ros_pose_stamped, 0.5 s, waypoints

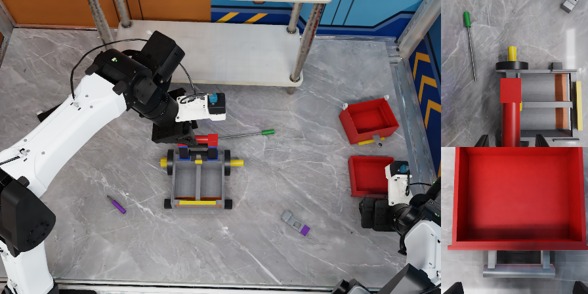R 228 -425 34, 49 -1 -87, 0 -100 1, 88. L 327 11 182, 0 -49 -87, -100 -1 1, 37. Camera -43 -40 890, 43 -1 -90, 2 -100 2
right_pose: {position: {x: 0.2284, y: -0.4247, z: 0.0339}, orientation: {x: 0.967, y: 0.000, z: 0.255, w: 0.003}}
right_gripper: {position: 0.0877}
left_pose: {position: {x: 0.3274, y: 0.0108, z: 0.1822}, orientation: {x: 0.689, y: -0.679, z: 0.177, w: 0.182}}
left_gripper: {position: 0.0368}

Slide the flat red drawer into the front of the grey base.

right_pose: {position: {x: 0.2403, y: -0.4246, z: 0.0193}, orientation: {x: 0.966, y: -0.002, z: 0.257, w: 0.003}}
right_gripper: {position: 0.0885}
left_pose: {position: {x: 0.3304, y: 0.0032, z: 0.1604}, orientation: {x: 0.695, y: -0.676, z: 0.174, w: 0.172}}
left_gripper: {position: 0.0380}
